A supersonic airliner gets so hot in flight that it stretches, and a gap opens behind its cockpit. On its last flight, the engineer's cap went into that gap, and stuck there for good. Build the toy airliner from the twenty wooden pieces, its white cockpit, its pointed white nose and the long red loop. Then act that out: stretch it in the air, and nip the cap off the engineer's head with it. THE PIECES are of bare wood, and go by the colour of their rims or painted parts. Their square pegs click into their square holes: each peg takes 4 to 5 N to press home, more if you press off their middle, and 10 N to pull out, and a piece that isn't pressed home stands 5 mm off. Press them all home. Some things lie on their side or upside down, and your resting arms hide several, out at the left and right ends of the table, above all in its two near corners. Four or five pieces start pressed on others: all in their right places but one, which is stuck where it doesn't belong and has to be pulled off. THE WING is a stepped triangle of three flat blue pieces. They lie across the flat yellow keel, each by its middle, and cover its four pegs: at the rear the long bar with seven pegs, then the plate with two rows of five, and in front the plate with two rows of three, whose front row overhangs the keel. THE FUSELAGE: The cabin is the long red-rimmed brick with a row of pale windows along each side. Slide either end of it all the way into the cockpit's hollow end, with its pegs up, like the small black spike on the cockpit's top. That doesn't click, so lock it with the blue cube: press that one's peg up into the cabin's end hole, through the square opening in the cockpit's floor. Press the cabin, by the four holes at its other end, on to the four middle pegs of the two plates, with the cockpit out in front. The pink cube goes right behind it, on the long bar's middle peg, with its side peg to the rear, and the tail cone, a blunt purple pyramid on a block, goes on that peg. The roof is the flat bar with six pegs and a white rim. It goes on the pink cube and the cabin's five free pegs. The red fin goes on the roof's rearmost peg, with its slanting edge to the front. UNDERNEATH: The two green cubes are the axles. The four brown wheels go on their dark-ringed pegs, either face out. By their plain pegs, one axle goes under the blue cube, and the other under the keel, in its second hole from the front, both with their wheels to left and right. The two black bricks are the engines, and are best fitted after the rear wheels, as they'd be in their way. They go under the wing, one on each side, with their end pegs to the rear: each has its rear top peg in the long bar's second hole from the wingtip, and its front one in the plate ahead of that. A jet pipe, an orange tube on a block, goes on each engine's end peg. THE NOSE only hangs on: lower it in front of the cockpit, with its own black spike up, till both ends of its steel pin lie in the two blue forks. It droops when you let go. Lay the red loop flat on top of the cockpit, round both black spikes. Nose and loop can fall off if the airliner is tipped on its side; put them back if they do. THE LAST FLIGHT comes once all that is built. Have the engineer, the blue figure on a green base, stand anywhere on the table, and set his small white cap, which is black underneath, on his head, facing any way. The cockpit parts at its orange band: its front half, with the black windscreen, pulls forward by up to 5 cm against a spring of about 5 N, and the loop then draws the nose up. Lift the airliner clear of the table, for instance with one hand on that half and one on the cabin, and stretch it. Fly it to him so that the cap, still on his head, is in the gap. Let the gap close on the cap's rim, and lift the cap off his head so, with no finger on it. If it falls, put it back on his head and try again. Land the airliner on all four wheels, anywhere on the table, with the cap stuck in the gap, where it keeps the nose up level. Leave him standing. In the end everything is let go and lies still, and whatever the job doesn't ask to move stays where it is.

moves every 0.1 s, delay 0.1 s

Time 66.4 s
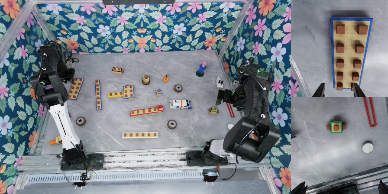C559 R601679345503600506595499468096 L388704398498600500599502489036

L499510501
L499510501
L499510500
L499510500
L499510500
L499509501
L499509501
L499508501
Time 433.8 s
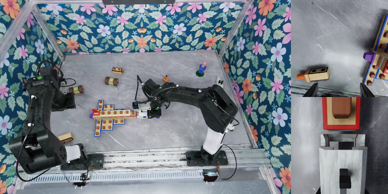C559 R506712349473596498497501600041 L409682344497599514598500520053

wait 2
R499500499
R499500499
R499500500
R499500500
R499500500
R499500499
R498500499
hold
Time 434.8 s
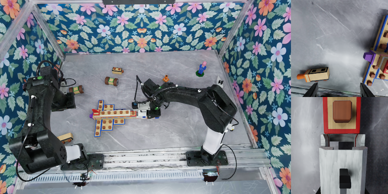C559 R506712349473596498497501600041 L409682344497599514598500520053

R498500500
hold
R498500500
R498500500
R497500499
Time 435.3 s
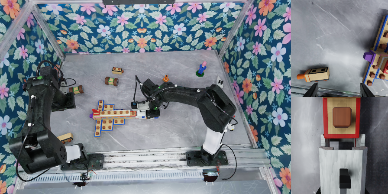C559 R505712349473596498497501600041 L409682344497599514598500520053

R498500500
hold
hold
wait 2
R500500500500500497490
R498500500500499496490
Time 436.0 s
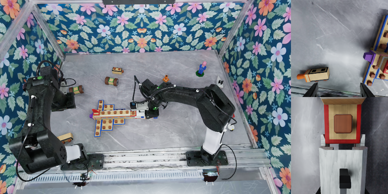C559 R503712349473596498496501600041 L409682344497599514598500520053

R497500500500499496490
R499501500
R501501500
R501501500
R499501500
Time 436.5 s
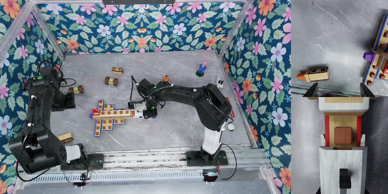C559 R501712349474597497495502600041 L409682344497599514598500520053

R499502500
R499502500
R499501500
R499501500
R499502500
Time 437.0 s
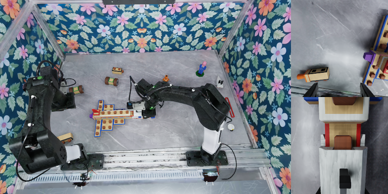C559 R500712349475597497495502600041 L409682344497599514598500520053

R499501500
R499501500
R499502500
R498502500
R498501500
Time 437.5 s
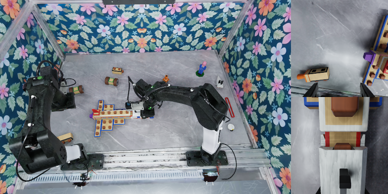C559 R498712348475597497495502600041 L409682344497599514598500520053

R499501500
R499501500
R499502500
R499502500
R499501500
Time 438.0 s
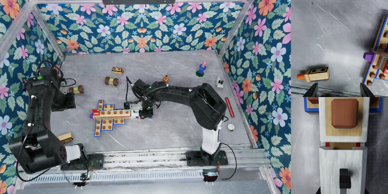C559 R496712348475597497496502600041 L409682344497599514598500520053

R499501500
R498502500
R499501500
R499501501
hold
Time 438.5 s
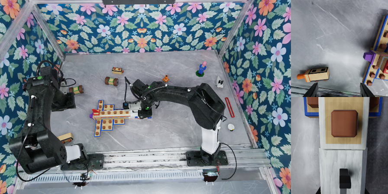C559 R495711348475597497496502600041 L409682344497599514598500520053

R499502501
R499502500
R499502501
R499502500
R499502500
R499502500
R499502501
R499501500500500500522
R500500500500500500522
R500500500500500500520
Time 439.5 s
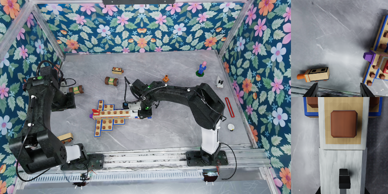C559 R495711348476597497496502600051 L409682344497599514598500520053

hold
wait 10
R501490503501500501500 L501500505500499503500
R501479506503500503500 L502500510501500506500
R503469505502500504500 L506500516502500511500
R504461503502499504500 L510499521504500514500
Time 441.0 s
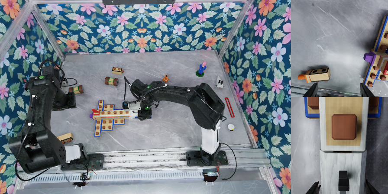C559 R495711348476597497496502600061 L409682345494599513598503519053

R512453506503503503500 L516499525507499518500
R522451508503507501500 L520498528510498520500
R535460505501512498500 L523495528514497520500
R544469502499516496500 L524493528517495519500
R537480500498513496500 L513494520515493514500
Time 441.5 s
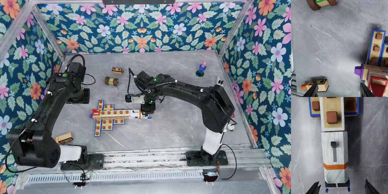C559 R500697351473596500502500600061 L421681354476594524597522510053

R539488498498516495500 L515493519516493512500
R541492499498518495500 L519491518517494511500
R538493499498517496500 L518493515515495510500
R536489501500517497500 L522491518516496507500
R534489500501517497500 L522487522518495505500
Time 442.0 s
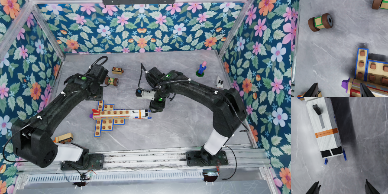C559 R513693352477597502522503598061 L432678361465584540594532514053

R536491498500518497500 L525484525519496504500
R538491497500519497500 L531486529519497503500
R538492497500519497500 L532490531518497502500
R536493496500519497500 L531495530516497502500
R535494495500519497500 L532499529515497501500
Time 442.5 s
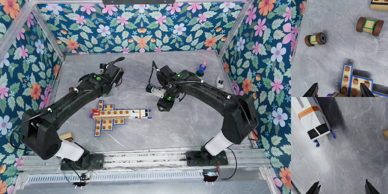C559 R524691353479598507542503591061 L445676370462575555592533519053

R535495494500519497500 L533499528515497500500
R535495493500519497500 L535499528515497500500
R535495493500519497500 L537501526515498499500
R535495493500519497500 L538503524515498499500
R535496493500519497500 L538504523515498499500
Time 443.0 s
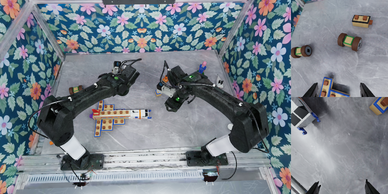C559 R535689351482598510561503579061 L460679379463567565593531521053

R526498494500514498500 L525501517512497499500
R525498495500514498500 L526502515512497498500
R527497497500514497500 L529503513513498498500
R532496497500517497500 L538506515514499498500
R534493501501518497500 L542511512513499498500
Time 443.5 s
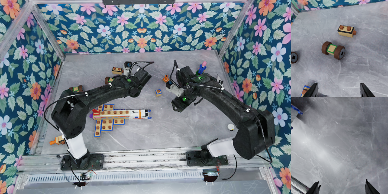C559 R544688351485598512574503567061 L473682385465559572593527523053

R534490503502518498500 L541512511514499497500
R534488505502518498500 L540511509514498496500
R535488504502518498500 L539511506514498496500
R534488503501518497500 L540512505514498495500
R534487503502518497500 L539514503514498495500
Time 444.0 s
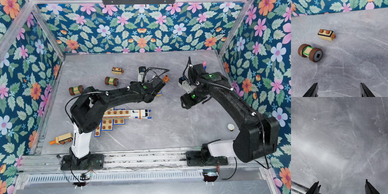C559 R556687354489598515588503548061 L490689388469551580595522523053

R524488501502512498500 L525509502511498497500
R525489500502512498500 L525510500511498497500
R527488499502513498500 L527511498512498496500
R532487499502517498500 L535516496513498495500
R523488498503512498500 L526514496510498497500
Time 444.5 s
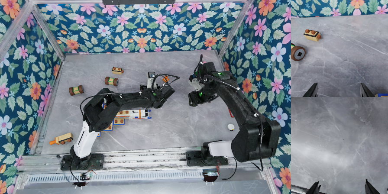C559 R566685355493599515595502531061 L503695387472543586596515524053

R523488497502512497500 L524515494510498496500
R525488496502513497500 L524514493511498495500
R531487495501516497500 L530517491512499494500
R524488496502513497500 L522516491509499496500
R524488493502513497500 L522518489509499496500
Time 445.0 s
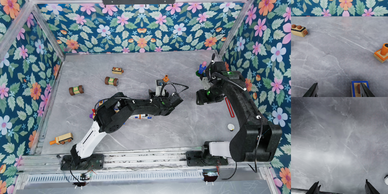C559 R576684354496599516599502515061 L515702384476536590597508523053

R525488492502514497500 L519516491510498495500
R528488491501515497500 L520517492510498495500
R522489493501512497500 L515515492508498497500
R519490492501511497500 L509514495506498498500
R519490492501511497500 L504511499505498499500
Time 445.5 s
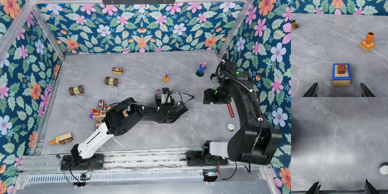C559 R583682353499599516600501499061 L524709380479531593598502521053

R520490491502511497500 L501512501505498499500
R517489492502509497500 L500513500504498501500
R512493494501506497500 L499512501503499502500
R509497495499505498500 L498510501502499503500
R508500496498504499500 L497508503502499502500
